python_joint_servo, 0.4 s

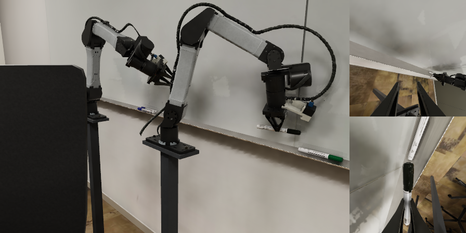R joints -54 103 74 -53 -19 18, 253 -567 79, 34 8 -94, -88 -31 -35, 13. L joints -83 99 76 -24 -47 -91, 174 -113 200, 78 -38 -50, 10 -71 70, 36. Camera -624 -1083 330, 63 75 -22, 77 -64 0
right.servo_j([-0.940, 1.798, 1.294, -0.920, -0.327, 0.319])
right.gripper.move(0.013)
left.servo_j([-1.453, 1.729, 1.328, -0.413, -0.813, -1.589])
left.gripper.move(0.036)

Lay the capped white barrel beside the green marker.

right.servo_j([-1.007, 1.920, 1.412, -0.858, -0.273, 0.450])
right.gripper.move(0.000)
left.servo_j([-1.453, 1.731, 1.328, -0.413, -0.811, -1.589])
